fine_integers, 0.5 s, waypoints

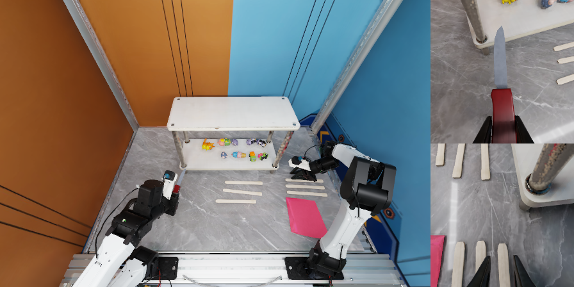R 365 -321 52, 6 64 -76, 99 -11 -2, 26. L 230 227 141, 67 -22 -71, -32 -95 0, 26. Camera -53 58 797, 64 0 -77, 0 -100 -1
36529,-32068,5168,-19239,-17111,-6907,2579,22985,22709,14141,27637,-4580,11348,2561

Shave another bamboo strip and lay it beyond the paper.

28104,-27264,8827,-19410,-17508,-6671,2568,23011,22733,14156,27639,-4561,11361,0
